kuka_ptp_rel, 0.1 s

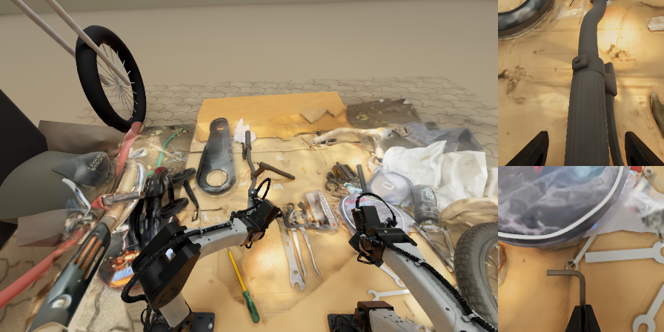R joints 1 61 40 -53 23 49, 207 -341 95, 27 -39 -88, -78 -62 3, 4. L joints -46 99 58 -16 -34 -40, 349 56 89, 72 6 -69, 8 -100 -1, 62. Camera -74 45 800, 70 3 -72, 1 -100 -3

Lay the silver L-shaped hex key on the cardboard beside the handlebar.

R: PTP_REL {A1 1.02, A2 2.26, A3 1.29, A4 2.77, A5 -2.74, A6 -5.69}
R: GRIP(0.0)
L: PTP_REL {A1 0.00, A2 0.06, A3 0.05, A4 -0.05, A5 -0.02, A6 -0.04}
L: GRIP(61.6)
